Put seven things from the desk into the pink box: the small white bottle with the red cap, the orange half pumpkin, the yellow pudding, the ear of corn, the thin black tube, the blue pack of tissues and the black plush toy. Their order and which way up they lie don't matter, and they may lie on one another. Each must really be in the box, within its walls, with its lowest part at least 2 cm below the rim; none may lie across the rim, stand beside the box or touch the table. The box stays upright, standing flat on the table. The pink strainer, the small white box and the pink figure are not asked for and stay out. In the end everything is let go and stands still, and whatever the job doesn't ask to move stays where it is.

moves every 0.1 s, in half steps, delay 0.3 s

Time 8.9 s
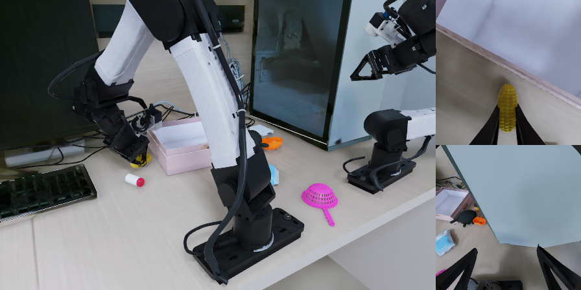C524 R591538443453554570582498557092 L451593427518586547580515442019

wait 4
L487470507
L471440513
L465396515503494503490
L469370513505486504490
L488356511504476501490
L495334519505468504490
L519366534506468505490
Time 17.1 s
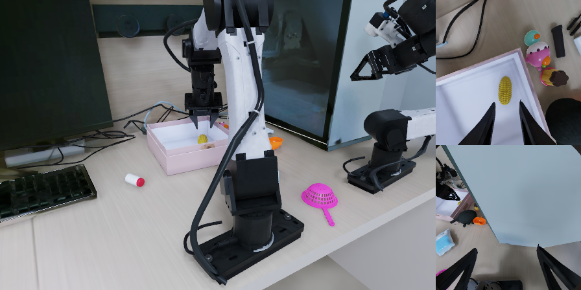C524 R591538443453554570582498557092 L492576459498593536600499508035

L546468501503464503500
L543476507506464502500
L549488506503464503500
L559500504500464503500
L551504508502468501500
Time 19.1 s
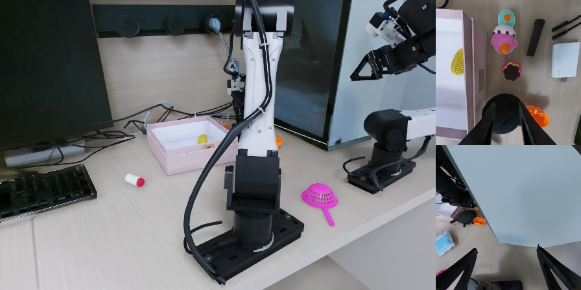C524 R591538443453554570582498557092 L519579459483597520587506549035

L500492516506496502500
L499492514506496502500
L499492514506496502500
L499492514506496502500
L499492514506496502500
L499492514506496502500
L500492513506496502500
L500494510
L499498504
L499498504
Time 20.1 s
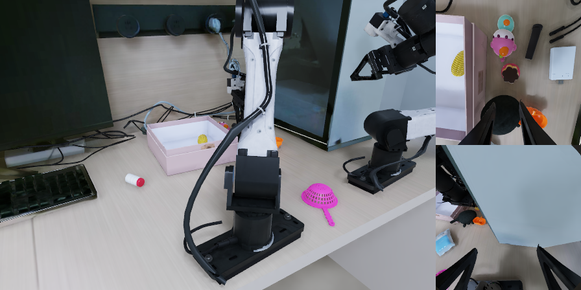C524 R591538443453554570582498557092 L519578461482596521587505550035

hold
hold
L498504506500500500528
L496510507500500500528
L494518511501500498513
L491524514
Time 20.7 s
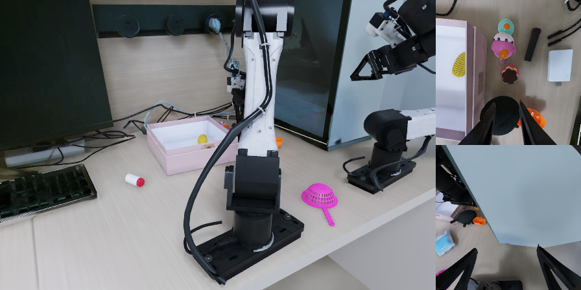C524 R591538443453554570582498557092 L519578461481596522586505551042

L489536514500502497500
L483546515
L482538506495502496500
L483540502494504495500
L486536504497506495500
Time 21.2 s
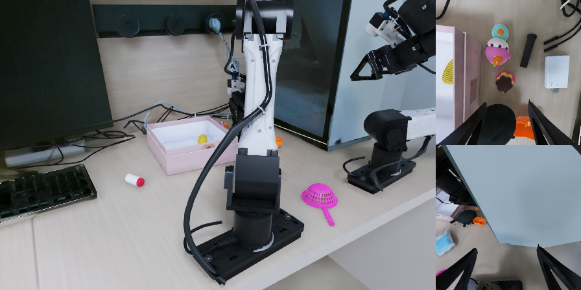C524 R591538443453554570582498557092 L520581466482595526586503551062

L487538503494506495500
L488538496491506495500
L490534497494504495500
L492526501497504495500
L493524499497504495500
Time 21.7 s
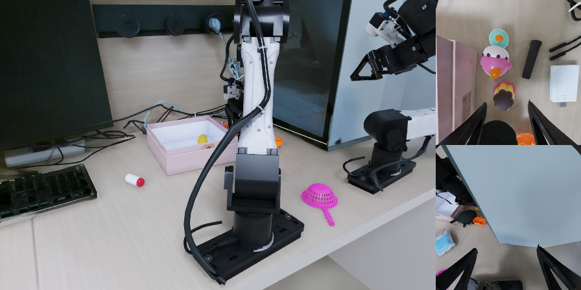C524 R591538443453554570582498557092 L517587469482595526586502551062

L493528496495504493500
L493526496494504495500
L492522494494504495500
L495516493495504496500
L497508495497504495500
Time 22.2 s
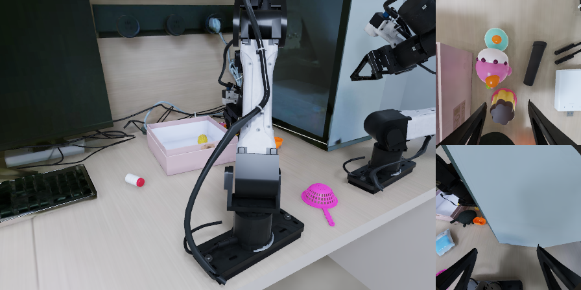C524 R591538443453554570582498557092 L516590471483595526586501551062

L497508495497504495500
L497508495497504495500
L495508493497504495500
L495508493495504496500
L495508493495504496500
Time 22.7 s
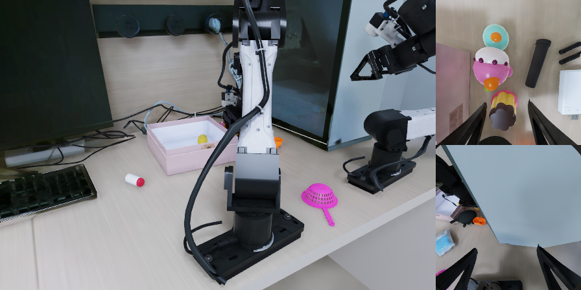C524 R591538443453554570582498557092 L516592471483595526586502550062

L495508493
L497508495
L495508493
L497508495
L497506495
L495506493
L497506495
L497506495
L495506493
L497506495
L497506495
L497506495
L497506495
L497506495
L497506495
L498504496
L500504497
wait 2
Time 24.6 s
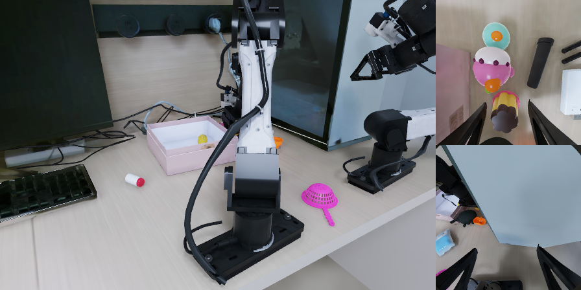C524 R591538443453554570582498557092 L515592470485596525587501549062

L500502497500500500460
L500502497500500500460
L500502497500500500460
L500502497500500500465
L500502497500500500465
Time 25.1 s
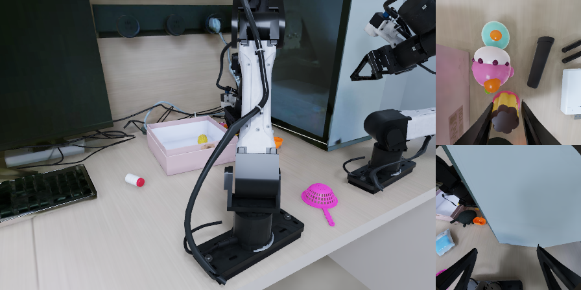C524 R591538443453554570582498557092 L516592470485596525587501549038

L500502497500500500465
hold
L498502496
L499502494
L499502494
L498500496
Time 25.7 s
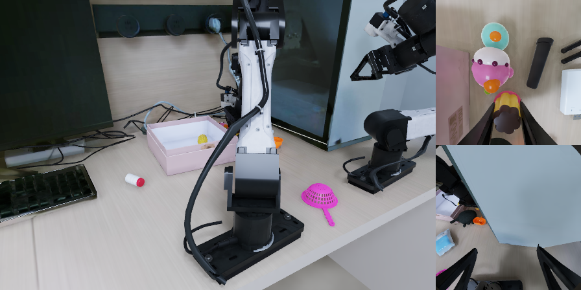C524 R591538443453554570582498557092 L516592470485596525587501549036

L498500496
L498500496
L498500496
L498500496
L498500496
L498500496
L498500496
L500500497
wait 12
L506468499
L513434503
L515402510503486500490
L516372531516472500490
L510360542523458501490
L505360535523448503490
L485376519525444505490
